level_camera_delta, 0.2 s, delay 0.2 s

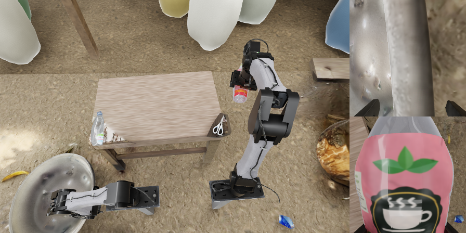R 290 703 581, 10 94 32, 97 -2 -24, 65. L -554 1278 153, -45 84 30, 86 50 -8, 77. Camera 1394, -2 86 52, 100 2 0

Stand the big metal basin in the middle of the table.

R518484499504498502497 L500500500500500500499
